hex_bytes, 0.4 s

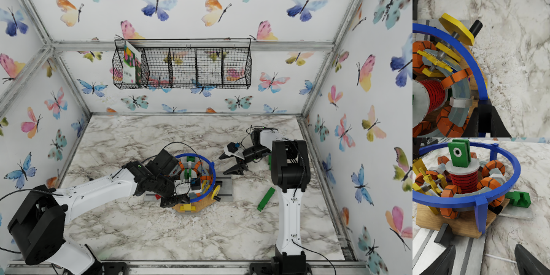R 77 816 514, -89 44 -15, -17 -1 98, 73. L -76 768 340, 53 85 2, 3 0 -100, 14. Camera 883, 0 78 63, 100 0 0

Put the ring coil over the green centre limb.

80080080080080080037E7FC7FD8088137F27FBFFF
